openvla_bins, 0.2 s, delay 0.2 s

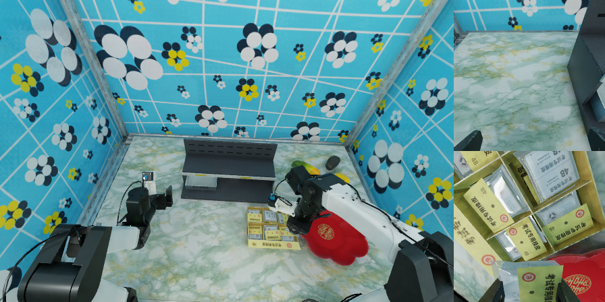R 231 253 726, -4 67 74, 52 -62 59, 42. L -266 142 825, 0 -41 91, 100 2 1, 93. Camera 797, 3 -67 -74

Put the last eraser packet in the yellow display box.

102 130 130 129 111 109 106 128 128 128 128 128 128 255
